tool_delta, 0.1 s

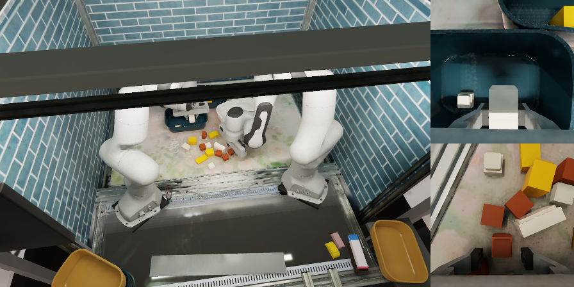R 90 1150 810, 0 100 0, -54 0 84, 52. L -134 1120 1006, 0 100 -1, 99 1 16, 31. Camera 1191, 0 81 59, 100 0 0

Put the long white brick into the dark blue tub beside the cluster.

R503502520501500500501 L511504535500501500494
